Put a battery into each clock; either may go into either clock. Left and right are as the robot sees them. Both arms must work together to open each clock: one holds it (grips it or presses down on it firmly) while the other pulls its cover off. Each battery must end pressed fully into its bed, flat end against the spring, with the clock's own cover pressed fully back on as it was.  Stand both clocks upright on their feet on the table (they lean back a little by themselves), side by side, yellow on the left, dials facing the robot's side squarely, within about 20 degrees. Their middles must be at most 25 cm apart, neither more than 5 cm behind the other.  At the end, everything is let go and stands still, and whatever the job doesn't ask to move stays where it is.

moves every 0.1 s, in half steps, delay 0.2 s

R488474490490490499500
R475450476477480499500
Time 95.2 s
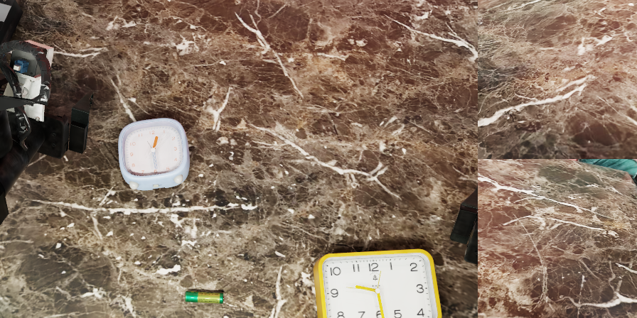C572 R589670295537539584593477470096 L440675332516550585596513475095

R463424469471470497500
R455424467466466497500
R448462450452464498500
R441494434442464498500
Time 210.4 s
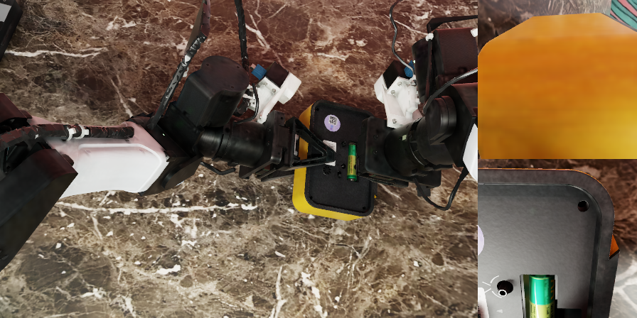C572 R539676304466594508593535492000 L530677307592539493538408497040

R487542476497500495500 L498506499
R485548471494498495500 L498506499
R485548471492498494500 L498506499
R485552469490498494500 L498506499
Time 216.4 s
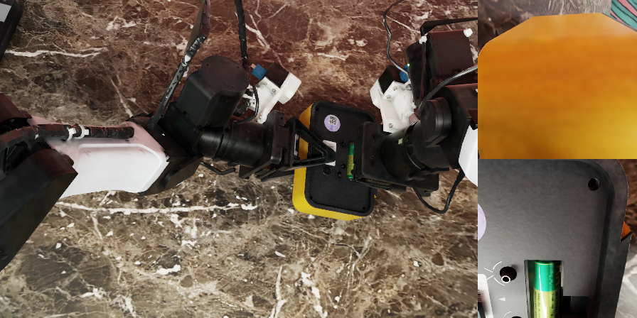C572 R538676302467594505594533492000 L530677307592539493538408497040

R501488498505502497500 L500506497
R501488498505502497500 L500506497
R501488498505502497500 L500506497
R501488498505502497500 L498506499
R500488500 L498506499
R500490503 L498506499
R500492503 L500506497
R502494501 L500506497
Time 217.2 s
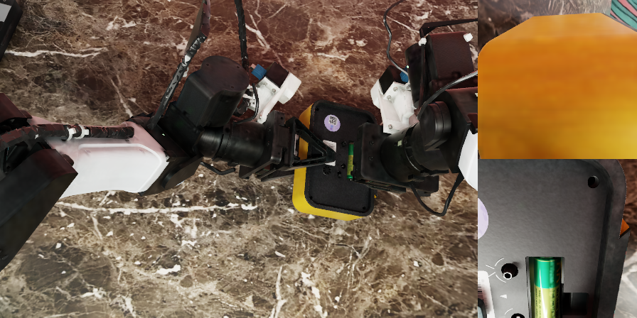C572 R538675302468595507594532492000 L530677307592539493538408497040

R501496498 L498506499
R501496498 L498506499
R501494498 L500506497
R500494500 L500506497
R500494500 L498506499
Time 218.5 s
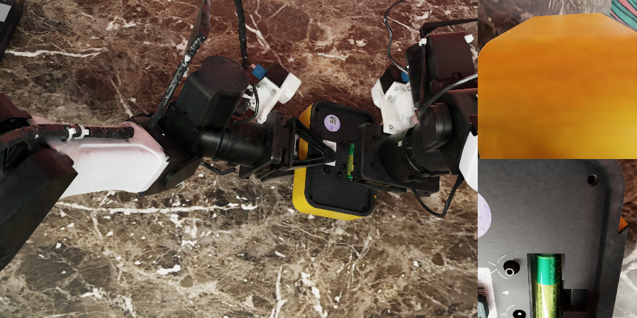C572 R539675301469595507594532492000 L530677307592539493538408497040

R494506500 L498506499
R488516498 L500506497
R485524496 L500506497
R487526494 L498506499
R488524492 L498506499
R489524491 L500506497
R486528488 L500506497
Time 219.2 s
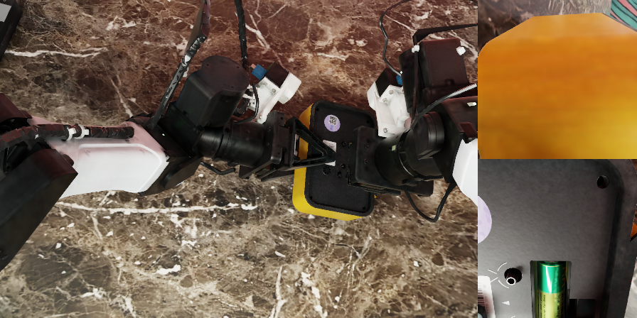C572 R537677302469595510594532492000 L530677307592539493538408497040

R486534486493498502500 L498506499
R484538481492498501500 L498506499
R481544479492496501500 L500506497
R481546479489496501500 L500506497
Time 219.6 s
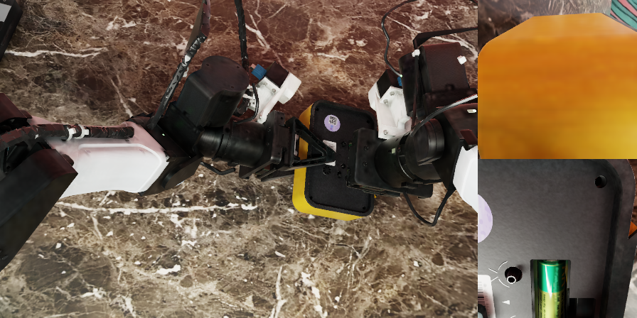C572 R537677302469594512594532492000 L530677307592539493538408497040

R481546479489496501500 L498506499
R483544477487496502500 L498506499
R483544477487496502500 L500506497
R483546477486494501500 L500506497
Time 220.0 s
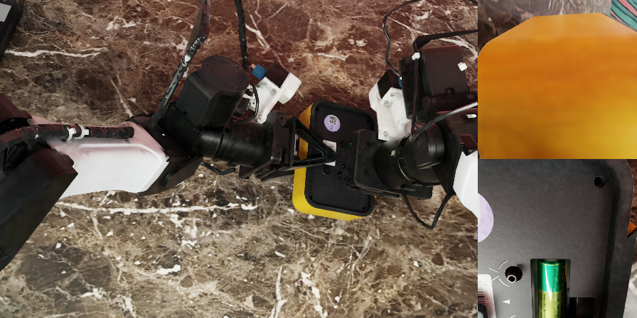C572 R537677302470594514594532492000 L530677307592539493538408497040

R483544477486494501500 L498506499
R483544477486494501500 L498506499
R481544479486496501500 L500506497
R483544477486496501500 L500506497
R489528482486496501500 L498506499
R495512488486494501500 L498506499
R501496493486494501500 L500506497
R507478501487494502500 L500506497
R507474519490496502500 L498506499
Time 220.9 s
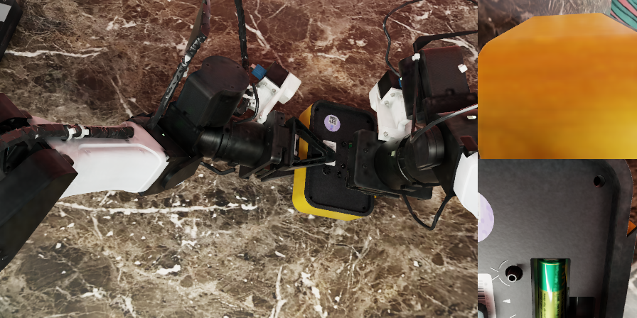C572 R538676301470595512595531492000 L530677307592539493538408497040

R506476536492496504500 L498506499
R505490538490496502500 L500506497
R505500528489498504500 L500506497
R504508517487498502500 L498506499
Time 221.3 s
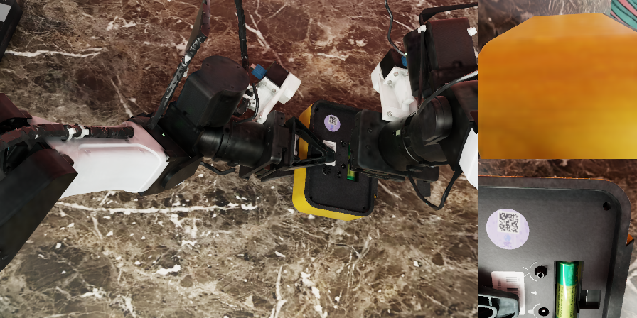C572 R538669307470594513595531493000 L530677307592539493538408497040

R502510510490498502500 L498506499
R501518508492496504500 L500506497
R502526504492496504500 L500506497
R502532507495498503500 L498506499
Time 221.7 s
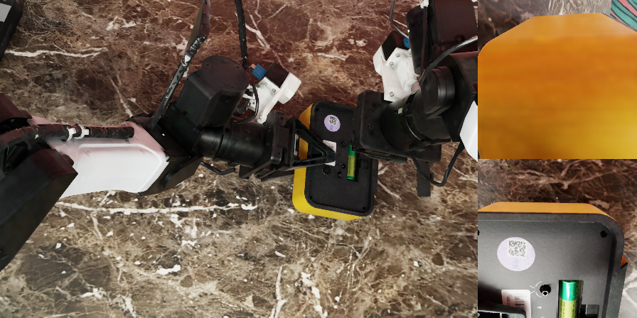C572 R538668309470595511595531492000 L530677307592539493538408497040

R502534507495498503500 L498506499
R501532508496498505500 L498506499
R500532506495498503500 L500506497
R502532504495498503500 L500506497
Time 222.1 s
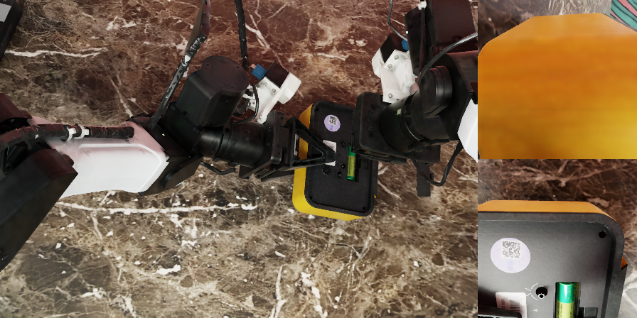C572 R538670309470595510595531492000 L530677307592539493538408497040

R502530501495498503500 L498506499
R502530501493498502500 L500506497
R503530500492498504500 L500506497
R503528500492498504500 L498506499
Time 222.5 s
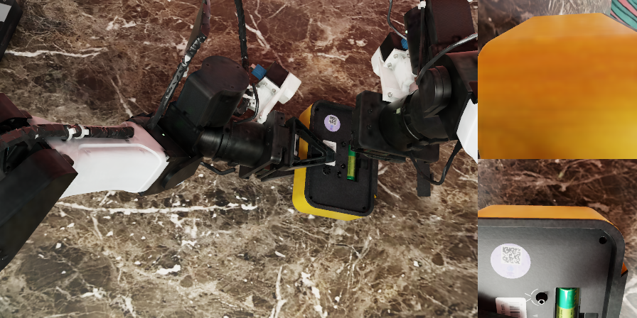C572 R538670310470595510595531493000 L530677307592539493538408497040

R503528500492498504500 L498506499
R502526501495498503500 L500506497
R502524501495498503500 L500506497
R502524501495498503500 L498506499
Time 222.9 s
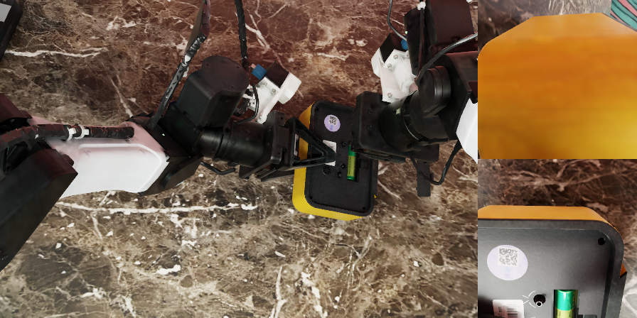C572 R538671310470595510595531492000 L530677307592539493538408497040

R501524498495498503500 L498506499
R501524498495498503500 L498506499
R500524500495498503500 L500506497
R500524500495498503500 L500506497
R502524501495498503500 L498506499
R502522501495498503500 L498506499
R500522500495498503500 L500506497
R500524500495498503500 L498506499
R500522500495498503500 L498506499
R500522500495498503500 L500506497
R501524498495498503500 L500506497
R500524500495498503500 L500506497
R500524500495498503500 L498506499
R500522500495498503500 L498506499
R501522498495498503500 L500506497
R501522498495498503500 L500506497
R500522500495498503500 L498506499
R501522498495498503500 L498506499
R500522500495498503500 L498506499
R500522500495498503500 L500506497
R500522500495498503500 L500506497
R500522500495498503500 L500506497
R500522500495498503500 L498506499
R503522500495498503500 L498506499
R503516500 L500506497
R502506501 L500506497
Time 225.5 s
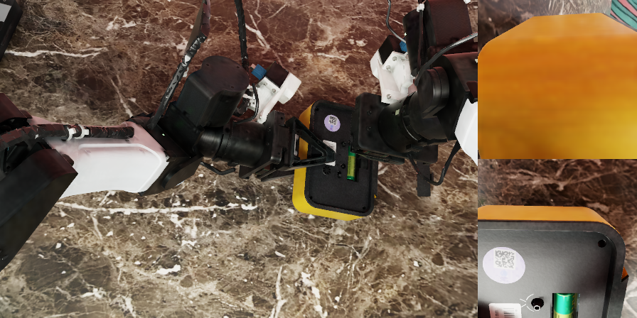C572 R538673310469595508595531492000 L530677307592539493538408497040

L498506499
R497504503 L500506497
R498510506 L500506497
R499510504 L500506497
R499508504 L500506497
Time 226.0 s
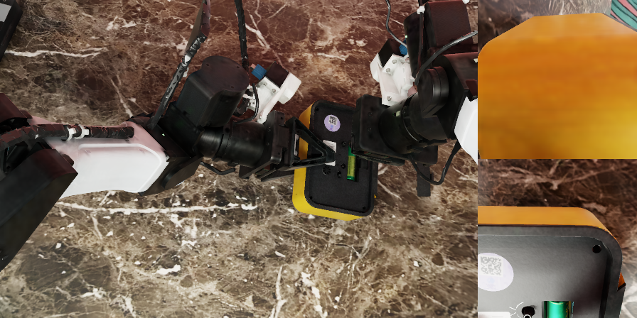C572 R538674310469595507594532492000 L530677307592539493538408497040

R499504502 L498506499
L498506499
L500506497
L500506497
L500506497
L498506499
R499512502 L498506499
R499522502 L500506497
R495530496 L500506497
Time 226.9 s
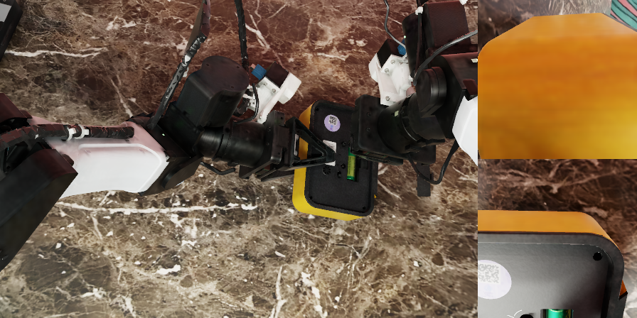C572 R538675310468595507594532492000 L530677307592539493538408497040

R493534489 L498506499
R489532488 L498506499
R493536486 L500506497
R492542485495500496500 L500506497
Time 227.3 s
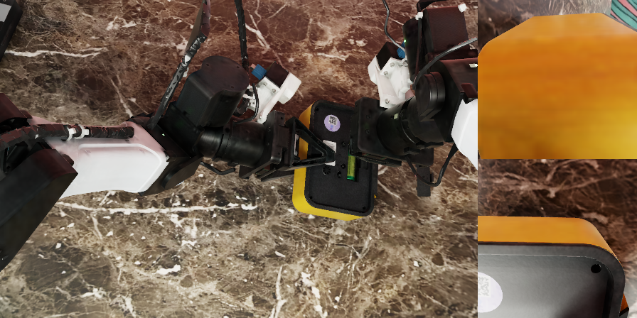C572 R538677310467594509594534492000 L530677307592539493538408497040

R492542485494500495500 L498506499
R490546481493500496500 L498506499
R488552480491500495500 L500506497
R487556478491500495500 L500506497
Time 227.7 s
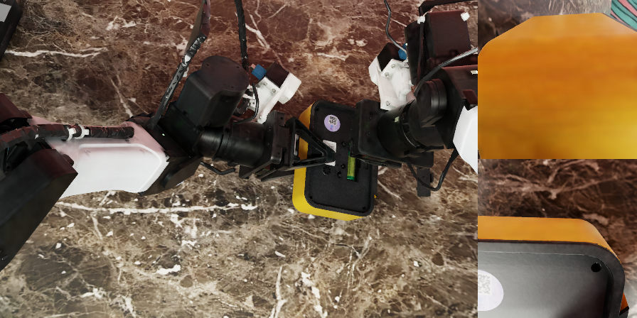C572 R538677310467594511594534493000 L530677307592539493538408497040

R485560477491500495500 L500506497
R485560477490500494500 L500506497
R485560477488498495500 L498506499
R485560477487498494500 L498506499
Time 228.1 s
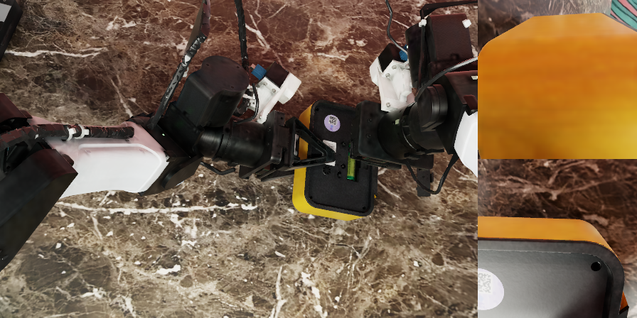C572 R538677310466593513594535493000 L530677307592539493538408497040

R485560477487498494500 L498506499
R485560477487498494500 L498506499
R485560477487498494500 L498506499
R485560477487498494500 L500506497
R485560477487498494500 L500506497
R499516486487498494500 L498506499
R511474496487498494500 L498506499
R510430498487498494500 L500506497
R511386499493498496500 L500506497
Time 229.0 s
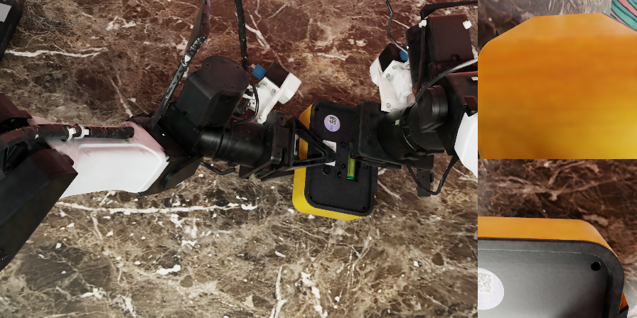C572 R538677310467594511594534493000 L530677307592539493538408497040

R538408480493498481514 L500506497
R566454459489498464512 L498506499
R564490452484500466509 L498506499
R577496455488500458500 L498506499
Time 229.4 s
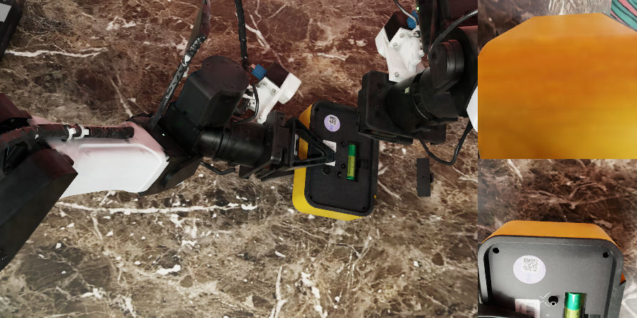C572 R540666312471595508595530494012 L530677307592539493538408497040

R585494459492498454500 L500506497
R571492466494498461500 L498506499
R571488466495498459500 L498506499
R570484470498498462500 L500506497
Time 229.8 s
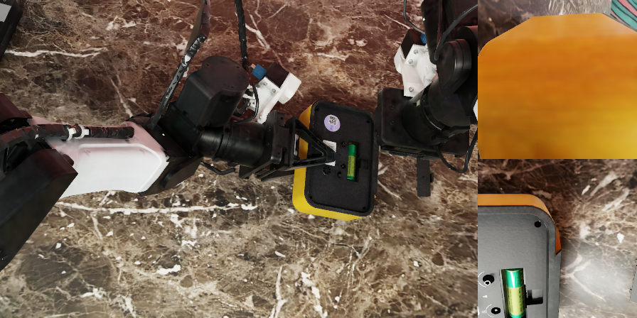C572 R550669307487599501599513493012 L530677307592539493538408497040

R568484469498498462500 L498506499
R560480475499500467500 L498506499
R550482482502500470500 L500506497
R539486485502500473500 L500506497
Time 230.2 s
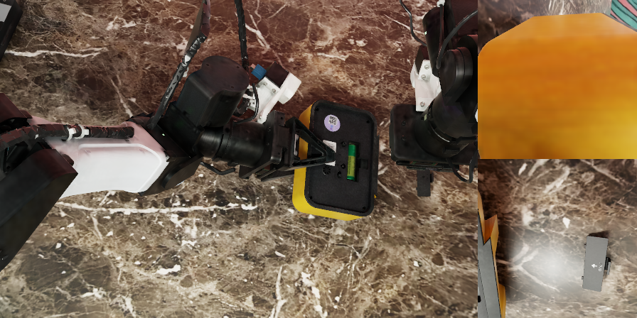C572 R557672304502600498600498494012 L530677307592539493538408497040

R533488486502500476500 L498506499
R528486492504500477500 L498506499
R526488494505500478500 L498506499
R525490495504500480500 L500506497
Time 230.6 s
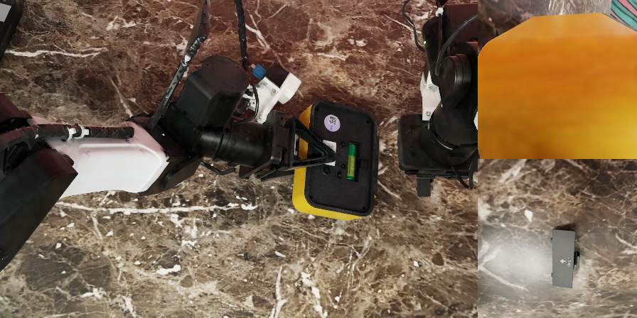C572 R562674302511599495599489495012 L530677307592539493538408497040

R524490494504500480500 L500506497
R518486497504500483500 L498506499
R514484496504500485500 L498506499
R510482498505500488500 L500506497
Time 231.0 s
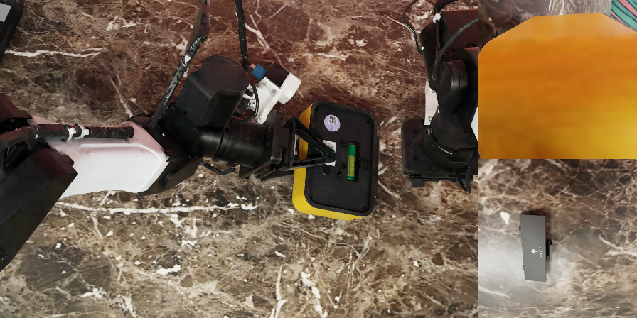C572 R564675302516599495598483495012 L530677307592539493538408497040

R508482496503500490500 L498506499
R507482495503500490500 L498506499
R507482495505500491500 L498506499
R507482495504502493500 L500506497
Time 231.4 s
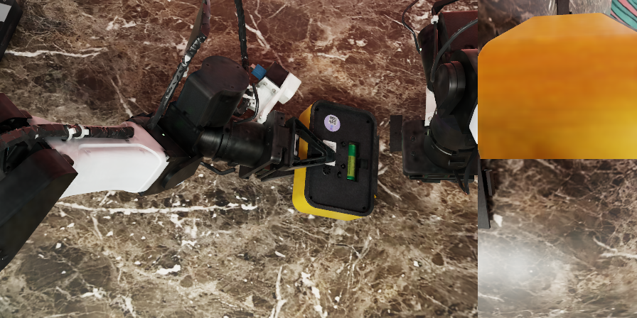C572 R565675302518598496598482495012 L530677307592539493538408497040

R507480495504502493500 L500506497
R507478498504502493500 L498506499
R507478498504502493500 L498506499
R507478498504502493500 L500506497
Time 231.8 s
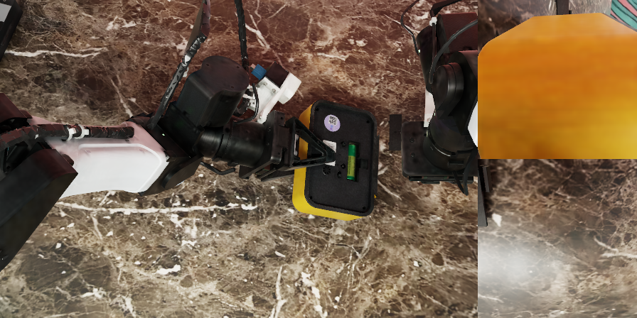C572 R565676301518598495598482496012 L530677307592539493538408497040

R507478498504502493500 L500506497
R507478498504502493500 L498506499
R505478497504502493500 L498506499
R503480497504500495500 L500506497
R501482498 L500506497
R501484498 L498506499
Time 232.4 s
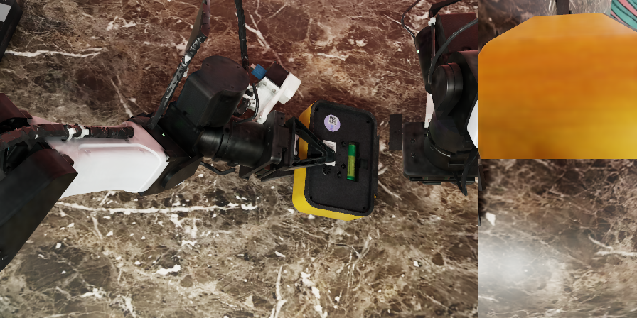C572 R565675301521598496598479495012 L530677307592539493538408497040

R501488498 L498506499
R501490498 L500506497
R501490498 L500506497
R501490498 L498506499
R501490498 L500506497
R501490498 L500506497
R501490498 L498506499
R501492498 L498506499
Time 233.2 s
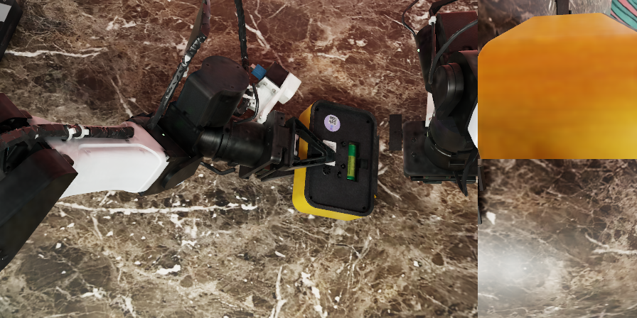C572 R565674301521598497598479495012 L530677307592539493538408497040

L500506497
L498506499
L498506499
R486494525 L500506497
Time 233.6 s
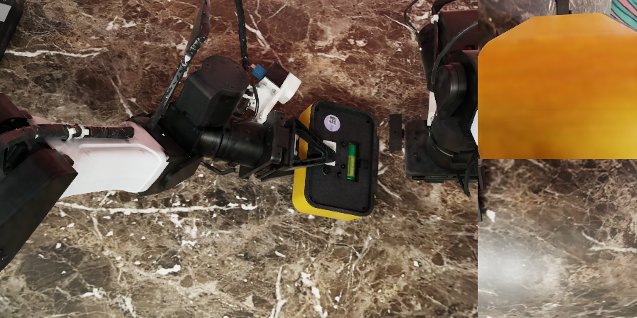C572 R565673301521598497598479495012 L530677307592539493539408497040

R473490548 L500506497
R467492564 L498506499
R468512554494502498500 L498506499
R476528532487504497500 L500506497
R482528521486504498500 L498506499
